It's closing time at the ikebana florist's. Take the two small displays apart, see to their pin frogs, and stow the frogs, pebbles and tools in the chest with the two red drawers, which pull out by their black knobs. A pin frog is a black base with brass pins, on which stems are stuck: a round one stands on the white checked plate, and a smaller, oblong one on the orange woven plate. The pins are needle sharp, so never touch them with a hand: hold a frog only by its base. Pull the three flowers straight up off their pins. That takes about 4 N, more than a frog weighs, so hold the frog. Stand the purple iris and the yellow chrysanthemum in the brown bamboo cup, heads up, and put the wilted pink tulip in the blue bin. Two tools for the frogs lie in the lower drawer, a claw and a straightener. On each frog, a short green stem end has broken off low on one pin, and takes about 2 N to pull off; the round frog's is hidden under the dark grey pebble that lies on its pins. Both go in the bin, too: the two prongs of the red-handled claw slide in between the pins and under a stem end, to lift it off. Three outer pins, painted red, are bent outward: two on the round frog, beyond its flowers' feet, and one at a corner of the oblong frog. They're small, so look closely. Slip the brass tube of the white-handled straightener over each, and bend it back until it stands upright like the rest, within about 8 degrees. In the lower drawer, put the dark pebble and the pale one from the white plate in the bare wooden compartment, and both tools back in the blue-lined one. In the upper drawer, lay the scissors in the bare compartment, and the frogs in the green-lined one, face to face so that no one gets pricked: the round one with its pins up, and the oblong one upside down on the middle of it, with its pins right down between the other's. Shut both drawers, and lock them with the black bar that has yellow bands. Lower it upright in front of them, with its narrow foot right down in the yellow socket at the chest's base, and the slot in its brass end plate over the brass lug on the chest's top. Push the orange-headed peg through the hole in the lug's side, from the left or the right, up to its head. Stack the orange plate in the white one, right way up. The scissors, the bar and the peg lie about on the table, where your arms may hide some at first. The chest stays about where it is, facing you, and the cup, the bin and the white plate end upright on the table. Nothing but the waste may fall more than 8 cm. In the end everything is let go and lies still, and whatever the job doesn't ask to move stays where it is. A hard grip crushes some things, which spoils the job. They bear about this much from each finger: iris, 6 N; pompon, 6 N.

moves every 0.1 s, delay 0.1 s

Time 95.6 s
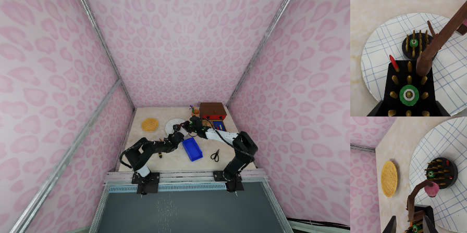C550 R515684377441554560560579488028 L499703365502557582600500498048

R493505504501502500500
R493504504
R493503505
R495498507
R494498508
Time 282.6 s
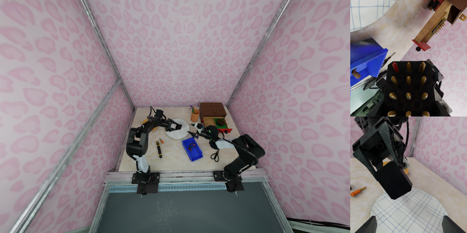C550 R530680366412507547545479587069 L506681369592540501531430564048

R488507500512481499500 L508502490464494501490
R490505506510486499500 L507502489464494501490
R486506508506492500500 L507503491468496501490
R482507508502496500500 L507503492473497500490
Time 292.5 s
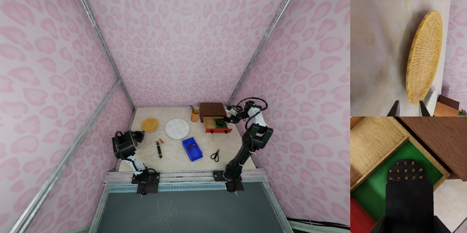C550 R622682390465586536570498571048 L424715377527551582515414548019

R481511516499496500490 L505500520
R484513516499497500490 L502496521504500501500
R490511514 L501495519503500501500
R493513511 L504497518
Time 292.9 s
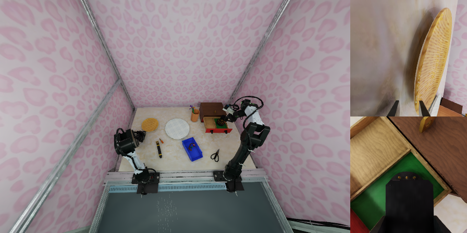C550 R618683395463586535566498575048 L425719380527551581515414549019

R496515507 L505499516502501500500
R498518505 L505498515
R497522502 L503497512
R496522500 L502496508
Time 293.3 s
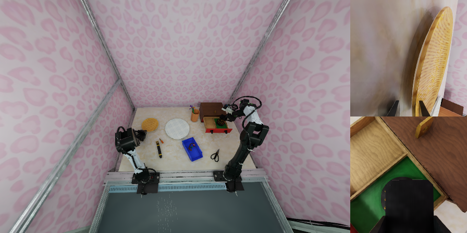C550 R617684397464586537566496575048 L426720383527551582515414549019

R496521500 L502496507
R496519499 L502496506
R495520498497501500490 L502496507
R495518497496501501490 L501496506
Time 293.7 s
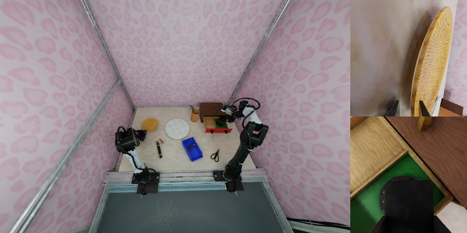C550 R617688397463586536566497575048 L426720384527551582515414548019

R495514498497501500490 L500497504
R495511499
R495511499 L501500500499500500481
R495510499 L501500500499500500481
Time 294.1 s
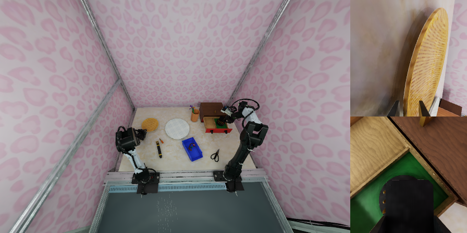C550 R617690396463586536566497575048 L427719385527550582515413548012

R495510498 L501500500499500500494
R495510498 L500501499499500500495
R496509498 L500501499499500500495
R499505499
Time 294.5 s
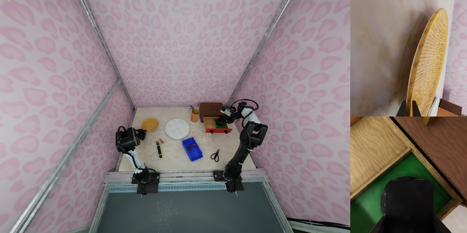C550 R616691396463586534566499575048 L427719385527550582515413547006

R502503500
R502503500 L500501498
R501503499 L500501498
R501502499 L500501498
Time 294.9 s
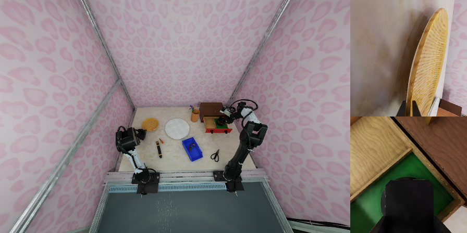C550 R616692396463586534566499575048 L427719386527550582515413547006

R500502499 L500501498
L501501498
L500501498
L500501498
L501501498
L500501498
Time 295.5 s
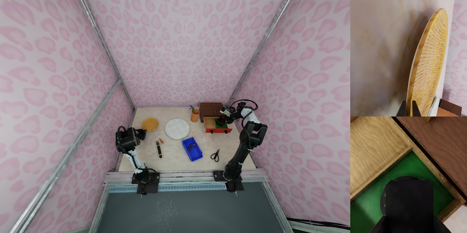C550 R616692396464587534567499575048 L427719386527550582515413548006

L500501498
L500501499
L501502499
hold
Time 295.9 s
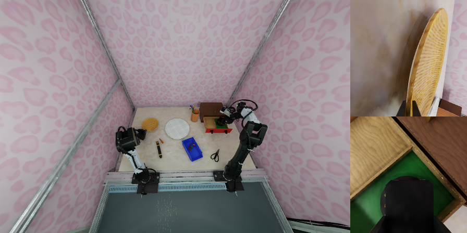C550 R616692396464587534567499575048 L427718385527550582515414548006

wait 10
R500499500500499500519 L501499496497500498495
R500499500500499500519 L502498493495500497495
R500499500500500501513 L507486494495501497495
L512475496495502498495
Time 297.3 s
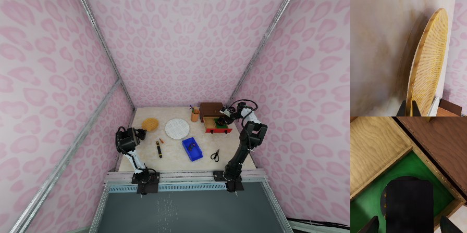C550 R616692396464587534567499575065 L427718385528551581515414549006

R501494497499500501500 L524470501498505499495
R502489495498501501500 L532467507501507499495
R503484493497502502500 L536465512504509500495
R502487494497501501500 L523467514506506499495
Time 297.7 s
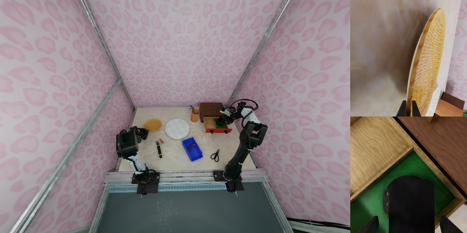C550 R616691395463587533566500575065 L436714382532558575517418555006

R503486494498504501500 L523463517509506500495
R504485493498507501500 L527460520511507499495
R506481494499510500500 L533455523513508500495
R506480495501509499500 L527456523513507499495
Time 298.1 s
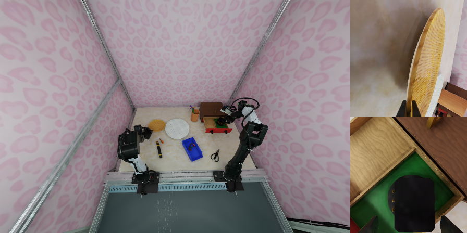C550 R615688394463587531568502574065 L446713381538560571522420556006

R504477490501513498500 L527457521514507499495
R501474483501516497500 L530459520513507498495
R498475477501519497500 L537460519514508498495
R501480484501515497500 L530460519514507497495
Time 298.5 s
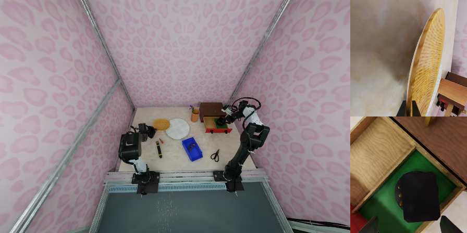C550 R615684391465588533575505566065 L456710382544559568528419552006

R500484486501515497500 L530462518514507497495
R499487485500516497500 L533462518515507497495
R496489477499519497500 L540462517516509496495
R499486484501515497500 L533462518516508496495
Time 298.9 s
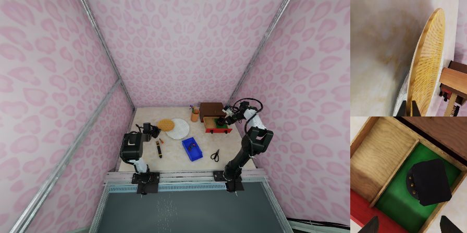C550 R613682384470589535583506556065 L467710381550559564532419549006

R500485485502516496470 L530467517516507495495
R501489484501518497470 L533473515515507495495
R498493478499520497485 L538478512515508495495
R496493474500523497500 L544486506513510494495
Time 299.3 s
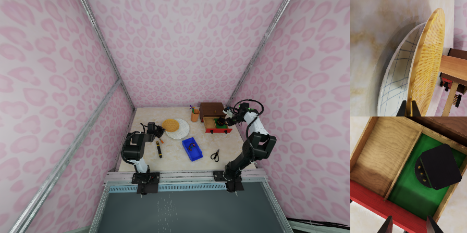C550 R610679378475590537590507544036 L477708380556556561536417543006

R496493471500526496500 L542492504512509494495
R500495480501521496500 L528487509511506494495
R501497480501523496500 L519490512511503494495
R500502478501526496500 L512495514510501494495
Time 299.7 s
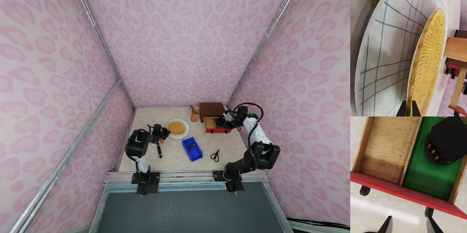C550 R606678368483591538596507527036 L489713377562556555540417538006

R496507469500529497500 L508503512508501494495
R496506467501531496500 L505510507504500496495
R499507468502533496500 L503507504502500496495
R500512469501534496500 L502505502
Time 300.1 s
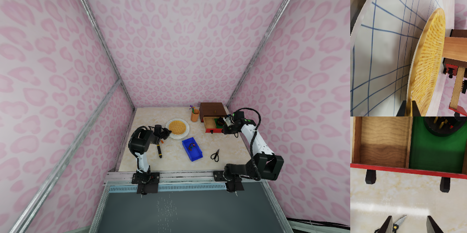C550 R602682356492593536600506505036 L491715379564550558539414532006

R501516470501535496500 L501503501
R500518472502535496500 L501503501
R500521474503533496500 L501503501
R500523475504532497500 L500503501
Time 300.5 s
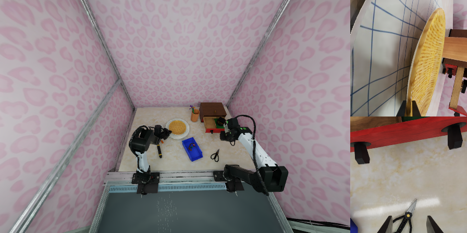C550 R597689344502595532598505480036 L491715379564549559538413532006

R503517483505528497500 L500502500
R502518485505526497500
R500520486505525498500
R499523484504523498500
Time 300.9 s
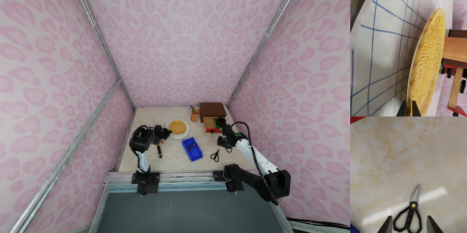C550 R594697335509595529592503460036 L491716380565549559537413532006

R503515492505519498500
R504510496506516497500
R504508498506513497500
R503510495504510496500
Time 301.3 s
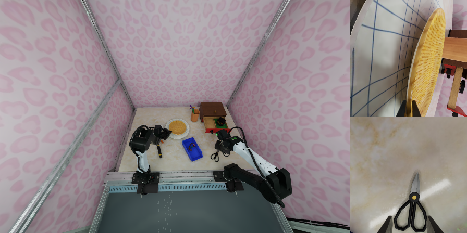C550 R591703329512596525585503448036 L491716380565549559536413532006

R504509496504508496500
R505507498504507496500
R506506499504507496500
R506505500505506496500
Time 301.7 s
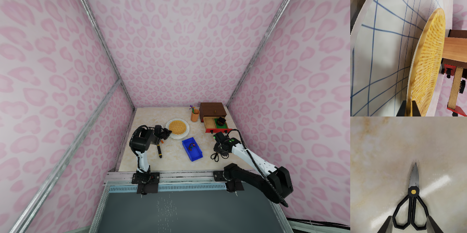C550 R590706326513597522583501445036 L491716380565549559536413532006

R506505500504506495500
R506506500504505495500
R506505501504505495500
R507504502504504495500
